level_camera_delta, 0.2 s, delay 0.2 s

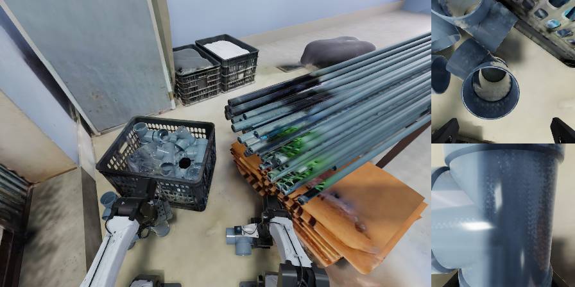R 143 848 239, -24 97 6, 1 -6 100, 67. L -252 718 269, -3 97 24, 91 -7 40, 91. Camera 888, -2 73 68, 100 3 0

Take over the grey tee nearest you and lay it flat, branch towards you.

R501503491495500499488 L486499509504503510501
